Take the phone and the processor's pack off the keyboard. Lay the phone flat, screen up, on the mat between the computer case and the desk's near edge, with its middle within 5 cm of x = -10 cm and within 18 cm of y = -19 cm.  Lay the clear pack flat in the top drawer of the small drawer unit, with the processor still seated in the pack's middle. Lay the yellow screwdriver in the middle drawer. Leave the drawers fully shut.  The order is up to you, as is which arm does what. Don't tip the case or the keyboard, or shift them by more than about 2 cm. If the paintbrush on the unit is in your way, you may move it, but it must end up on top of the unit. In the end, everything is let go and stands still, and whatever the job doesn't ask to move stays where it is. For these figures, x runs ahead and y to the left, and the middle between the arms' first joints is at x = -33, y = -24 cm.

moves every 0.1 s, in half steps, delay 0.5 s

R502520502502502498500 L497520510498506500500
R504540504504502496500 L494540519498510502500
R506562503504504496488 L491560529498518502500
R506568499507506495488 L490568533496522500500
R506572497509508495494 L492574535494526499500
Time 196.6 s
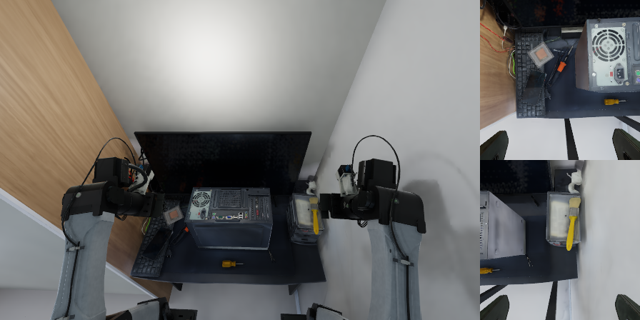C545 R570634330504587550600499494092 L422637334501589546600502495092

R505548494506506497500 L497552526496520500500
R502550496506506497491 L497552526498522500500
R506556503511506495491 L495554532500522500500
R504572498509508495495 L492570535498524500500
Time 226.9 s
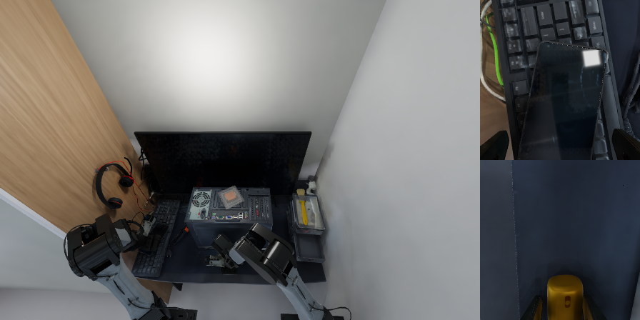C545 R478746320477597513499487599033 L385733347506588548598504481091

R500500500500500500494
R500498500500500500504
R500486496
R503478492
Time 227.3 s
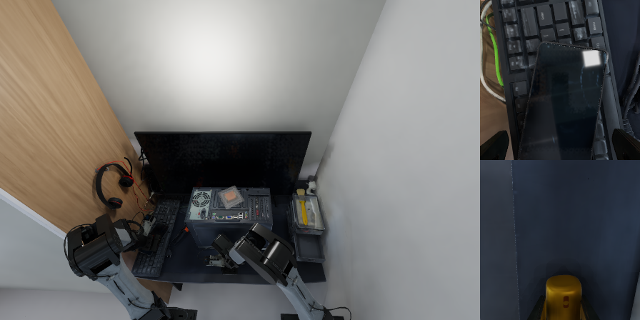C545 R477746320477597513499487599028 L385733347506588548598504481091

R503470488
R501470492
R499466492
R503468488
R505468487
R505468487
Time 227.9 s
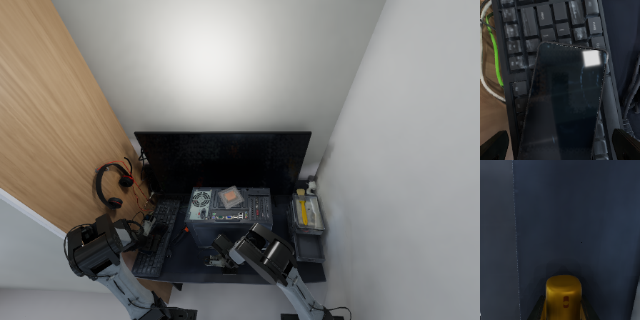C545 R478746320478597512499487599028 L385733347506588548598504481091

R504470484
R504474484
R504480484
R503484486
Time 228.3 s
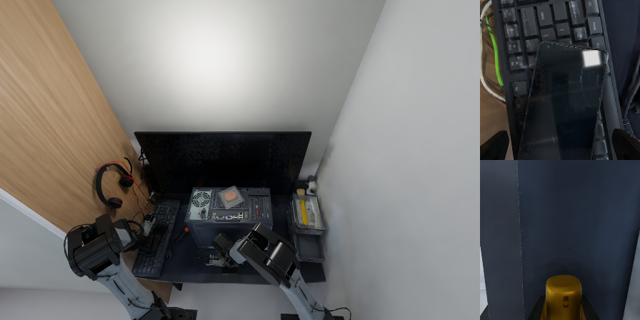C545 R478743320478597512499487599028 L385733347506588548598504481091

R503484486
R501486486
R501486486
R499488490
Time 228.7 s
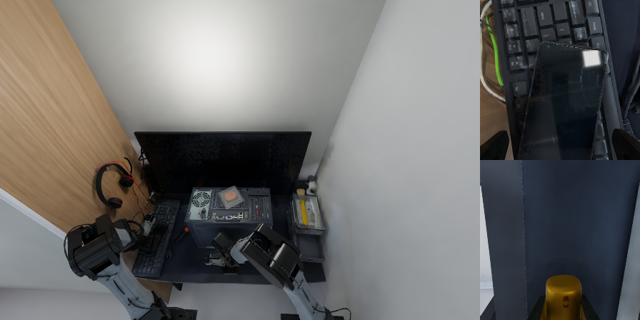C545 R478741320477597512499487599028 L385733347506588548598504481091

R500492496
R502498498
hold
hold
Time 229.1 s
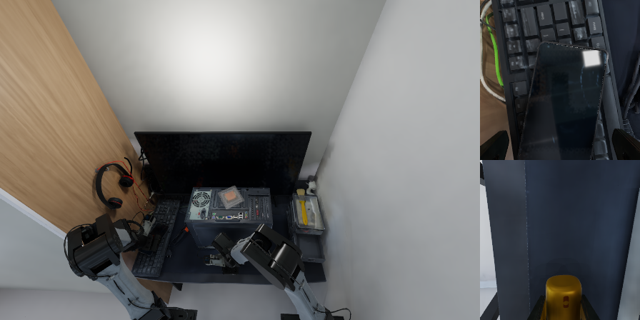C545 R479740319478597512499487599028 L385733347506588548598504481091

hold
hold
R522492498502502500490 L502512504498502500500
R541482494 L505524511
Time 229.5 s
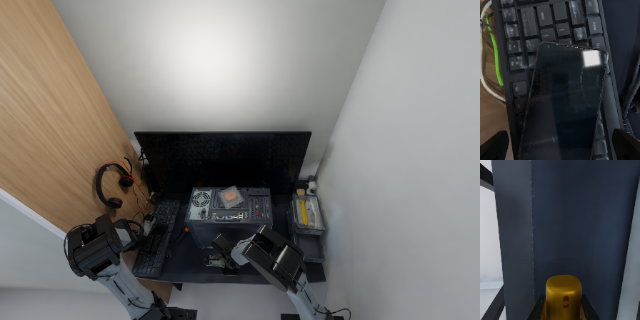C545 R478739318477597512500487599028 L385733347506588548598504481091

R561472494502504500490 L503526508
R566466501504504502490 L504522502
R576466504502506502490 L498516500
R552478506 L498510500
R550478501 L498512502
R561478492500500500490 L495512506
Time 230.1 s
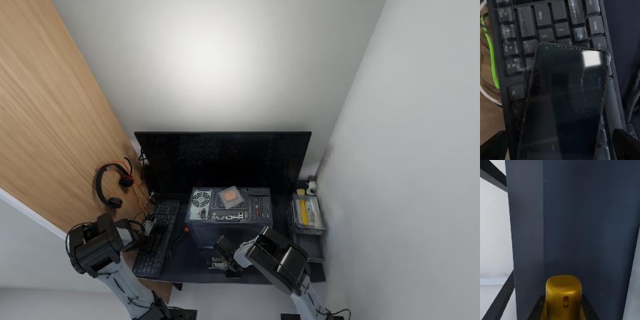C545 R483737315478597511500488599028 L386735348506588547598504480091

R578472488498502500490 L495514508
R553480494 L497508506
R549480495500500504490 L500508500
R559480490498500504490 L502508496
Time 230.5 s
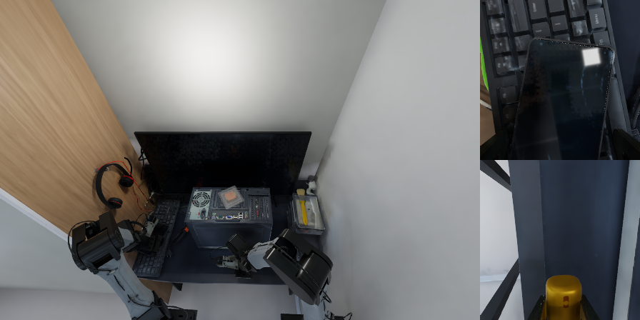C545 R493731315478597514504486599028 L386738348507588547598504480091

R576474486 L503508494
R549480493498498504490 L505508494
R547482495498498504490 L505508494
R557482492496500504490 L505508494
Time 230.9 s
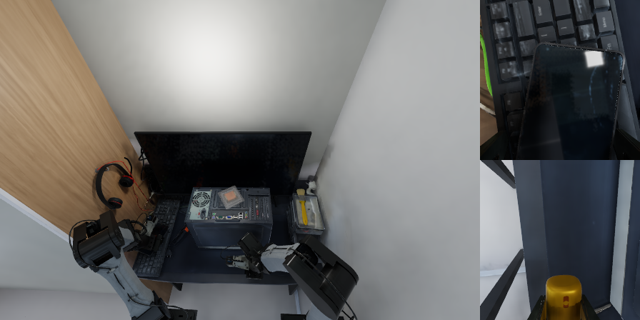C545 R504727313479597516507485599028 L385739350506587548598505480091

R573478492496502502490 L505508494
R572478506498504504490 L505508494
R573484516500506504490 L505506494
R567490515498506504490 L505508494
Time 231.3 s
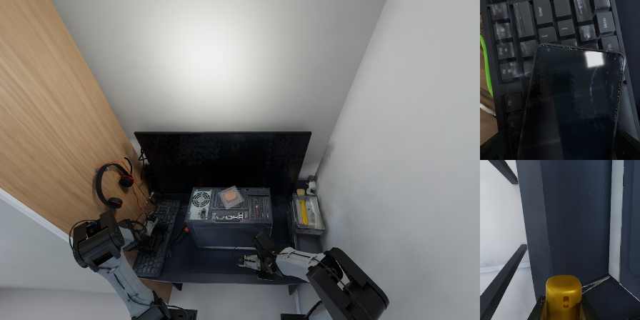C545 R515722312479596516510485598028 L385739350506587548598505480091

R564496523498508504490 L505506494498500498492
R563500533497512506490 L505506494498500498492
R564500545497516506490 L505508492498502498484
R561502555497516506490 L507508493498502496484
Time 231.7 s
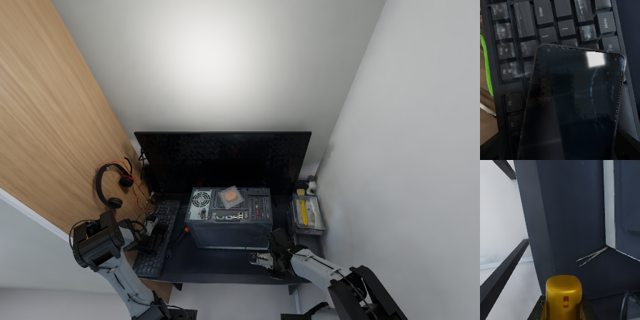C545 R528718312481597517517486598028 L385739350506587548598505480091

R559500565499518506490 L507508491498502498484
R561500567499518506490 L507506491498502498484
R541500553499512506490 L507508491496502498492
R543502553499512506490 L507498491496502498492
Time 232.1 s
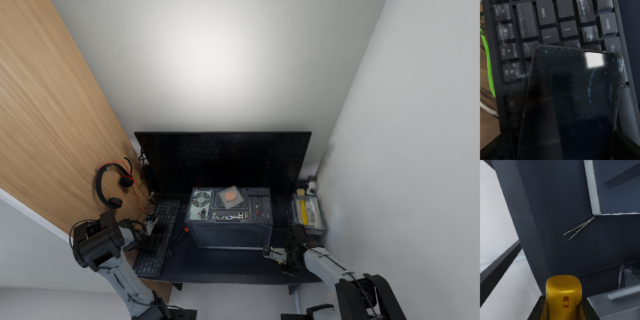C545 R540717315483597518528487595028 L384739350505587548598505480081

R550504556499516506490 L507488491498502498492
R565506565499522506490 L505476494
R545504549499516506490 L505476494
R540518544499514506490 L505462494
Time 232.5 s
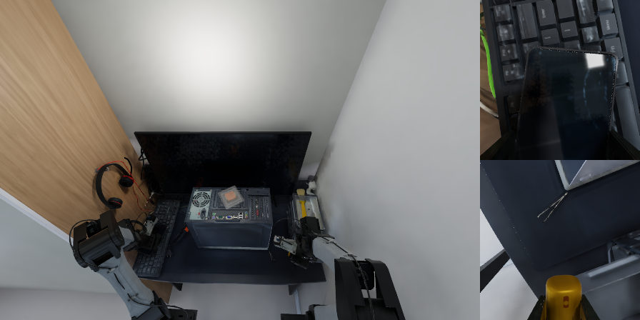C545 R551717322485597519540489591028 L384739350505587549598505480077

R543530547499514506490 L500448498
R538548542499512506490 L498448504
R527556533502508504490 L491452511508500505490
R510560519 L486454517511500507490
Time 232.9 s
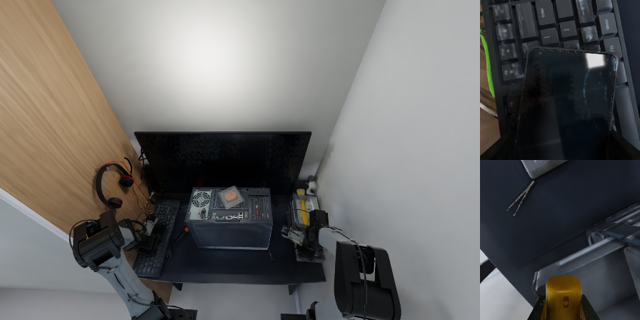C545 R560717330487597520550489586028 L385739350506588548598504480077

R507562511497502506490 L486454519511500507490
R504548500495502506490 L486454519511500507490
R503532494493502505490 L486454519511500507490
R503520494497502506490 L488458517511502507490
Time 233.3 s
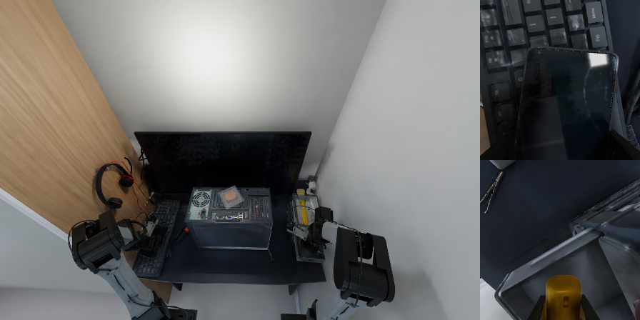C545 R566722335488597521556489582028 L387738347509590543598499480077

R502518496497502506490 L493472511508502505490
R503518494497502506514 L498488504
R501518494495502506511
R499516494495500506507
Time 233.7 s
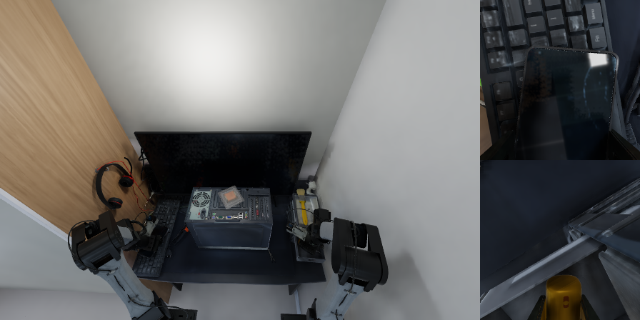C545 R567728338488597522556488582027 L386737347509589544598500480077

R498510498
R498506500 L504500498
L504500498
R502484504
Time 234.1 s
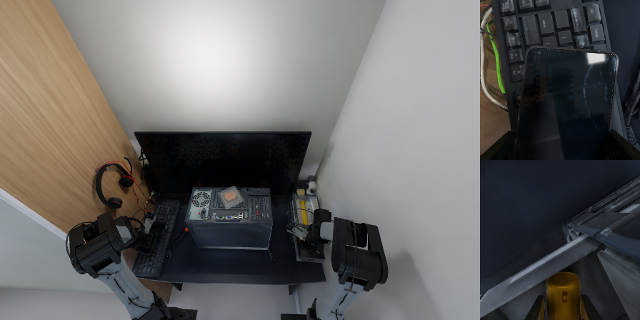C545 R567729338488597522556488582035 L385732349506588547598504480077

R502468504
R504444504504504498500
R509418511510506497500
R513420511518518498500
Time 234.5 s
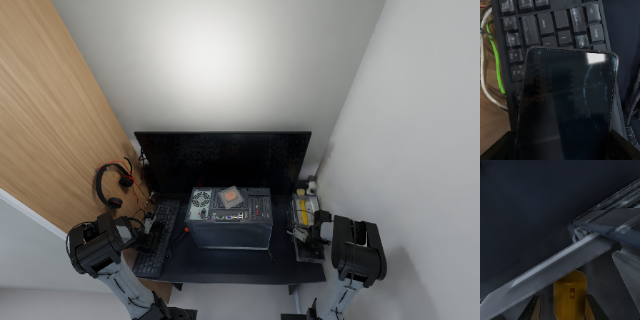C545 R567731336486597520557491582039 L385733349506588547598504480077

R515438506520532500500
R510464485516544504507
R506482466512550505507
R506486462511554507508
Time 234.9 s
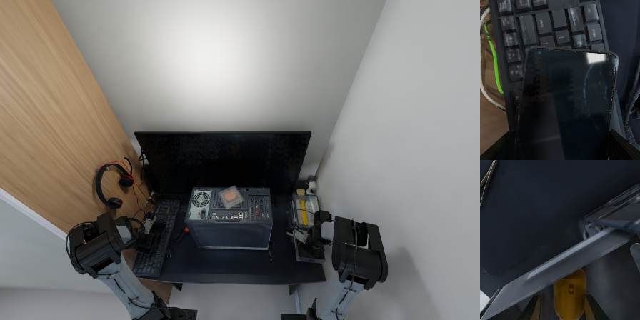C545 R566728333485598516557496582039 L385733349507588547598504479077

R508484465511556507505
R510486467513556507506
R512486467513556507500
R514488463512558505506
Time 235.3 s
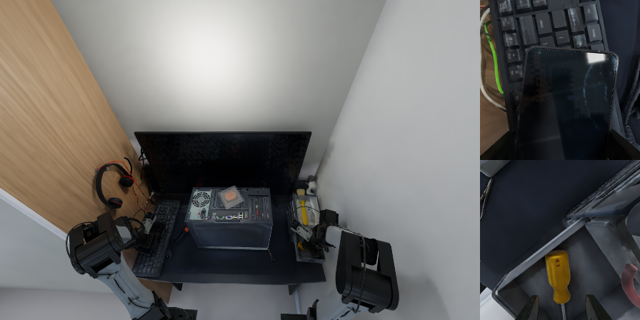C545 R568720333488596527568489573043 L385732349507588547598504479077

R514488463512558505500
R518490464512560505506
R520490466510558503500
R519492476508546501500
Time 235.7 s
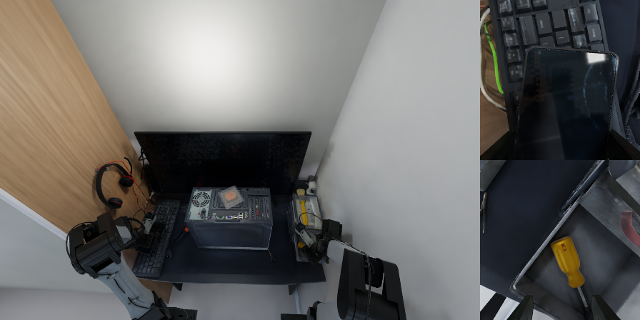C545 R568719327491593536584488553052 L385732349507588547598504479077

R518494480506540501500
R516496480506536499500
R516494480506536499500
R516494482506534499500
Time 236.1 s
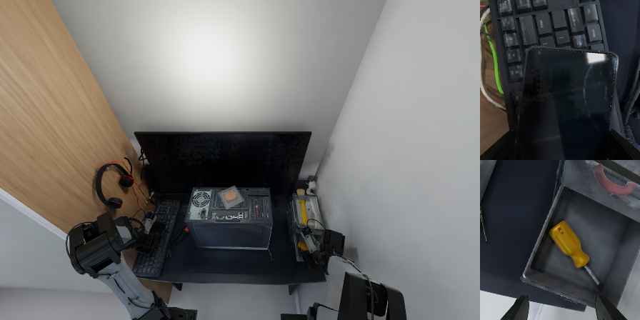C545 R568718322497590543595490529059 L385732349507588547598504479077

R516494482506532499506
R516496478506532499506
R514498483504524496500
R511500487500518496500
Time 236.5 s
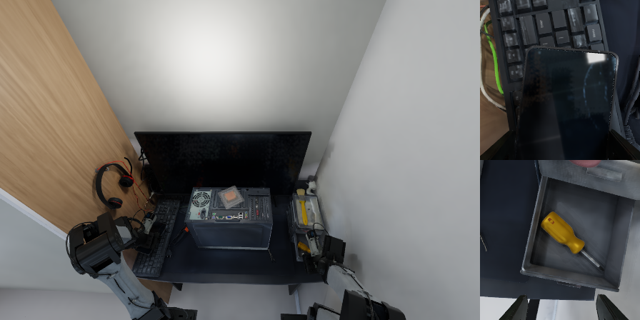C545 R569717318502589546599492511060 L385732349507588547598504479077

R511502489498512496500
R511500491499510494500
R509500491499508494500
R509500491499508494500
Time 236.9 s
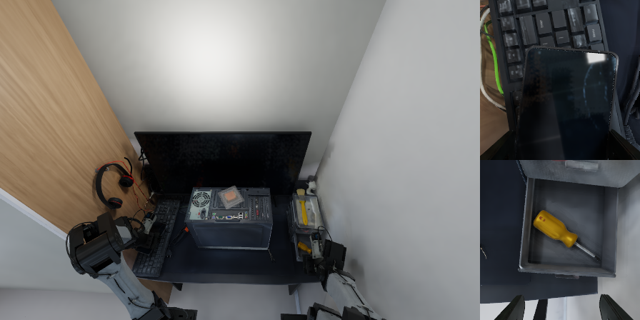C545 R570716316507587549600494498065 L385732349507588547598504479077

R507502493498504496500
R504502496
hold
hold
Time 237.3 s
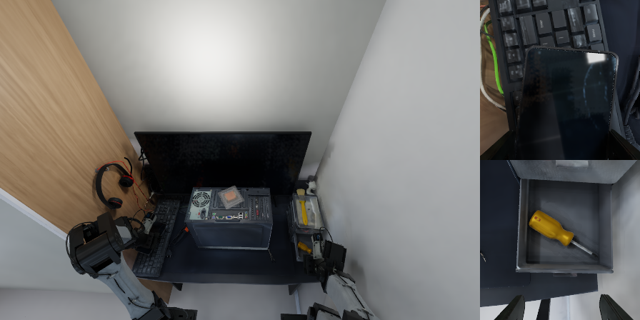C545 R571716316508587549600494494065 L385732349507588547598504479077

hold
hold
R498516496 L509500491500506500490
R497534494498500500500 L520498482500514500490
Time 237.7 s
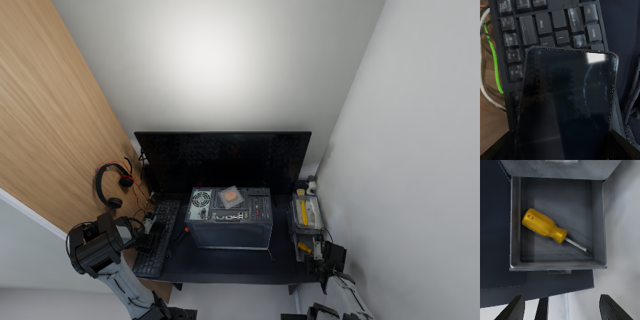C545 R572716315512587548599492491065 L385732349507588547598504479077

R497560490 L540498466498530500490
R497578488494500501500 L555498456500542500490
R498566502498498502500 L562496448502550500490
R498546518504498500500 L564496446502554500490
R501520544516498500500 L562496448504554500490
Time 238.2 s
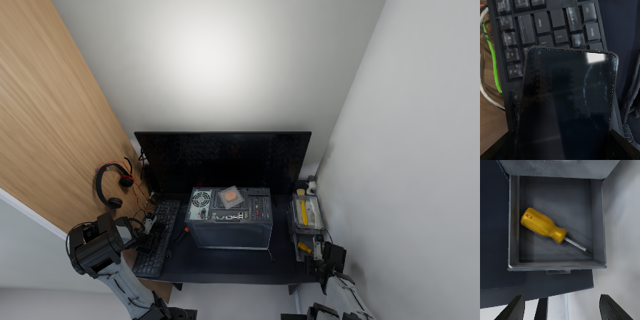C545 R572717315512587548599491491065 L386732348508588547598503478077

R500512554522496500500 L560496450504556502490
R499510562524498503500 L562496448504556500490
R499508570526496503500 L564496446504556500490
R499506582528496503500 L566498449506556501490
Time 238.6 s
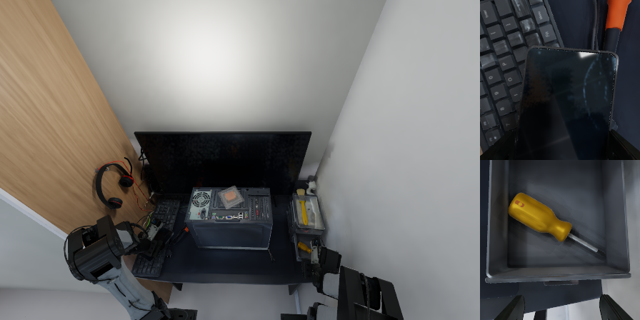C545 R572727316513586550599491491065 L396732340518589542592501460077

R500502595534494504500 L566498447504558500490
R500500593530494503500 L573504453504558498490
R497504584524494505500 L577508458504556498490
R497500570518496504500 L584514469502552498490
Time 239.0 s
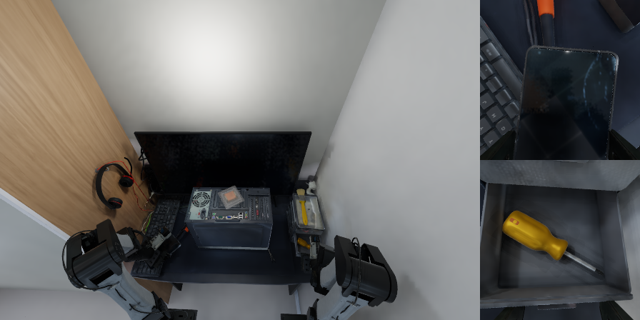C545 R574729325515578561599488490065 L406731330529589535578499437077

R496498558512496505500 L589520477500550496490
R496496540508496505500 L566516487500534496490
R495496530506496505500 L563522493498528496490
R494498519506496505500 L573530494496528496490
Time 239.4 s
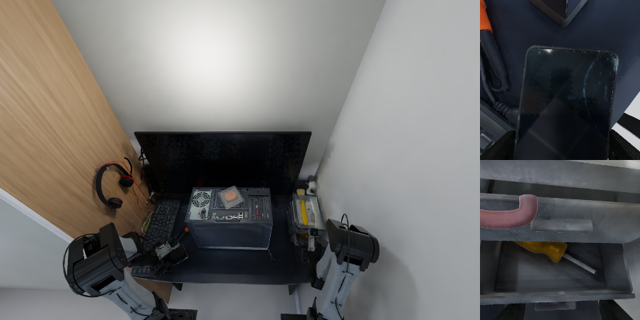C545 R575730337516567572599488489065 L416731322537589526557500418077

R494498517506496505500 L573534492492526495490
R494498517506496505500 L576540484487524495490
R494498517506496505500 L578542486487522495490
R495498513 L564538489488518495490
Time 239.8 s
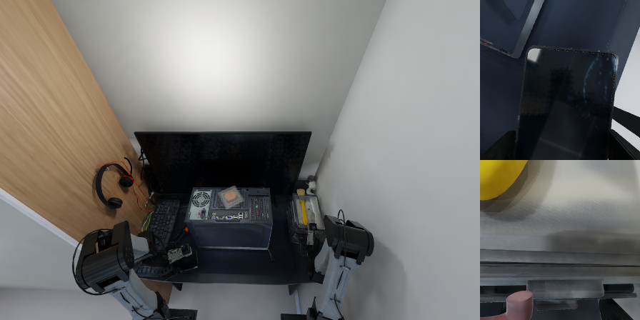C545 R576730344515564575599489489065 L428732319542589518535502406077

R495498510 L549540493488510497490
R497498506 L540544502492508497490
L531548507492504497490
L524552505492498497490
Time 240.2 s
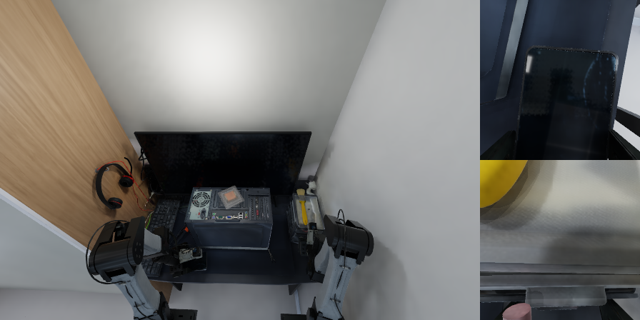C545 R575730345514564576599490490065 L440736320544589511517504401077

L514538501492496497490
L508524497492496497490
R500488484 L504514498494496497490
R497478468498500498500 L504514500494498497490
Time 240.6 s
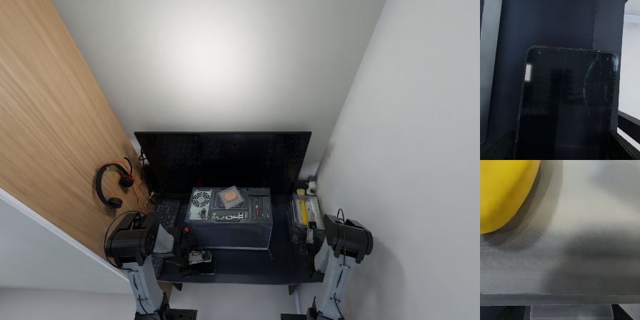C545 R575730346513563577599492491065 L448741319546589504507502400077

R496456459496500500500 L504514498494498497514
R500434462494502497500 L504514498494498497514
R503416472496502498492 L498496498494498499509
R506408479498502496492 L490480501
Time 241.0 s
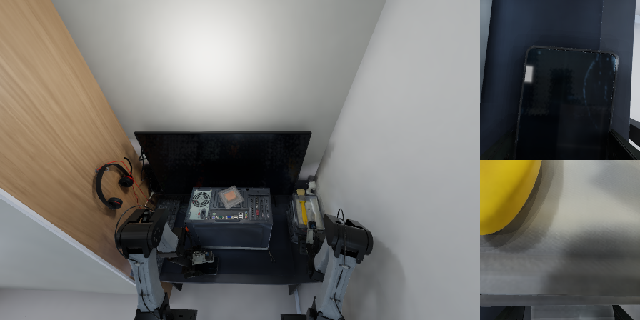C545 R575730346512563577599492491065 L450745319546589504507501400077

R508428483501502494492 L475454505500494500500
R509448489503502494500 L462430514506490499500
R511470489 L460428518510490499500
R511480493 L459430510510488497500
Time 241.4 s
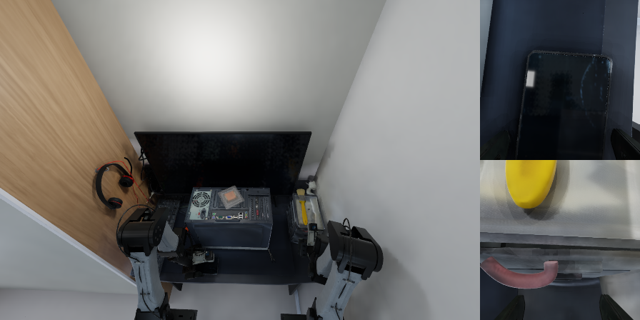C545 R573725340511568573599493492064 L450745320547588503507499400089

R512482501503500494500 L462436500508486497500
R512490499503502494500 L464440498508484497500
R512490501503502494500 L471450491506488497500
R512488501503502494500 L477462486502490496500
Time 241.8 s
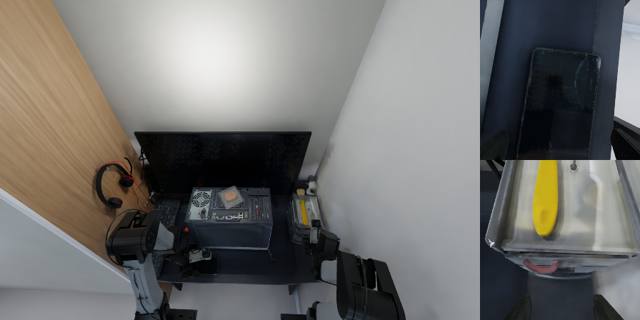C545 R572715338510569572599494492055 L447738319548588502513495401089

R512488501503502494500 L482472484500492498500
R512490501503502494500 L485476486500494498500
R510496499 L485480488
R506500499 L487482491502496500500
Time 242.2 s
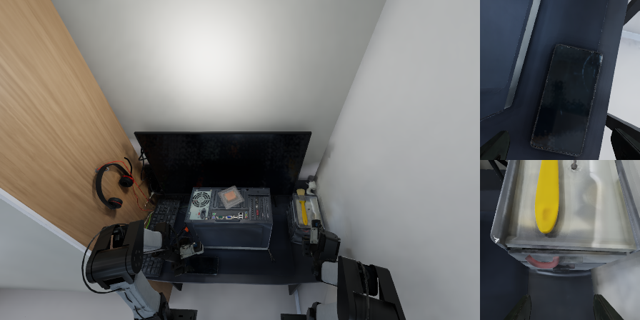C545 R572714337510569571599493492055 L441728321549587510522499403089

R504500498 L487482495
R504500498 L487480495504496500500
L487480495
L488484497504498500500
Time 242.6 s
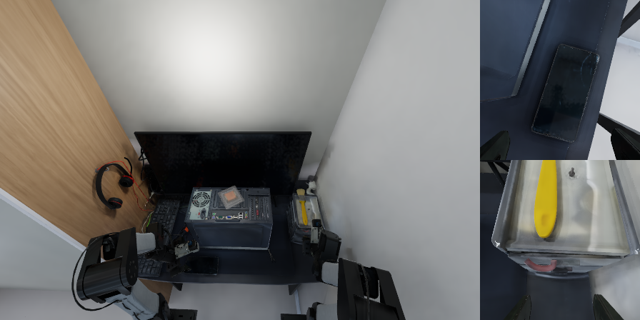C545 R573712338511568573599492492055 L439723320550585512528497404089

L492490499
L494494499
L494494499
L494494497
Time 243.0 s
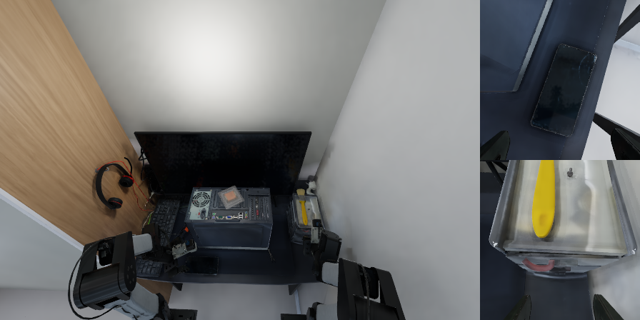C545 R573712338512568573599491492055 L437721319551585514531497405089

L494494497
L494496499
L496500498
hold
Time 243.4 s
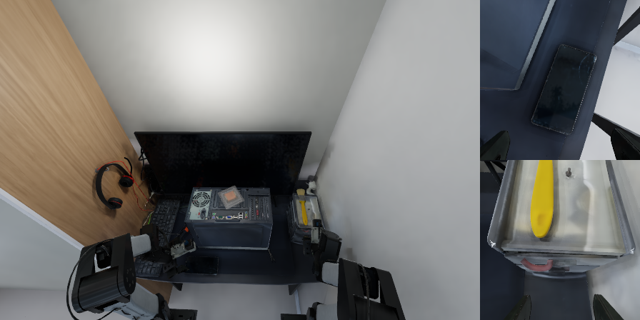C545 R573712338512568572599491492055 L437720319551585515532497405089

hold
hold
R501504508
R502510516
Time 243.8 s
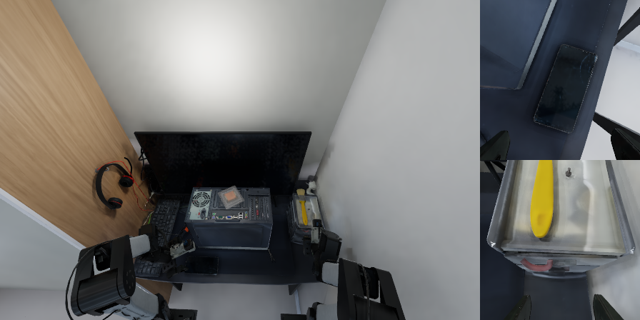C545 R573712338512568572599491492055 L436719319551585516531499405089

R507518533
R507528545
R506528543
R502524534
R500516520
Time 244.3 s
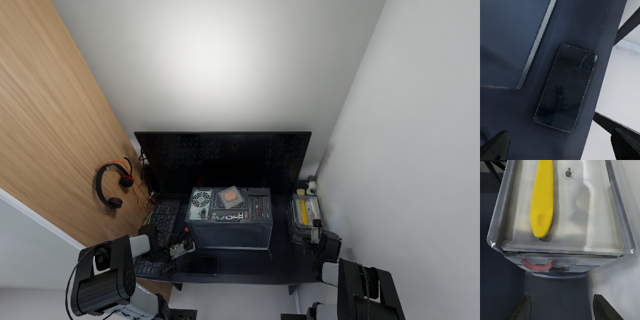C545 R573712338512568573599491492055 L436719319551585516531499405089

R497510512
R493508507
R493508505
R493508505500500502495
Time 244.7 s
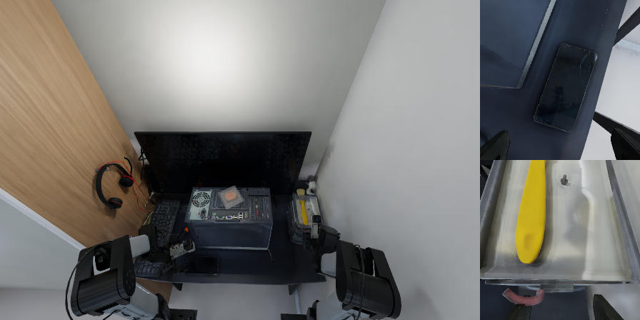C545 R576715344513567573599490491055 L436719319551585516531499405089

R494508503500500502495
R494504503500500502494
R496502502500500502494
R498500502500500500494
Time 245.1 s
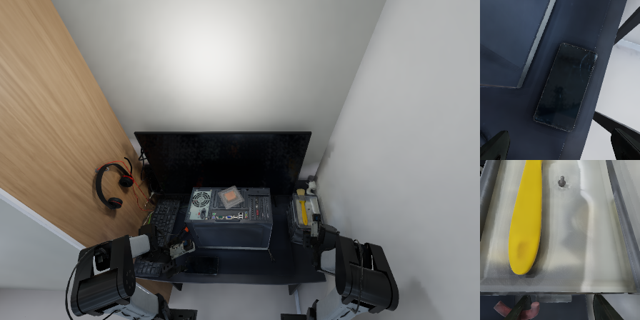C545 R576716346513568573599490491055 L436719319551585516531499405089

R500502500500500500494
R500502500500500500494
R500500500500500500494
R500500500500500500494
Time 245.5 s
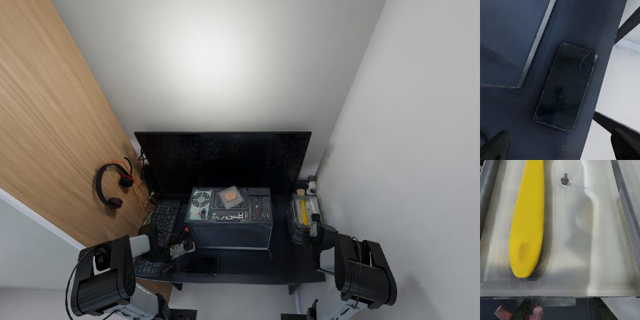C545 R576717346513568572599491491047 L436719319551585516531499405089

R500498500500500500494
R502500498500500500494
R502500498500500500494
R502500498500500500494
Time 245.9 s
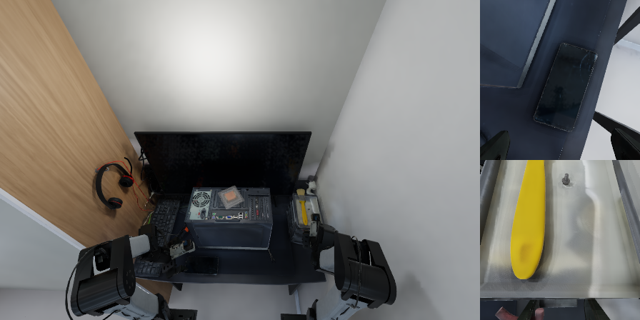C545 R575717346513568572599491491038 L436719319551585516531499405089

R502500498500500500495
R502500498500500500495
R500500498500500500507
hold
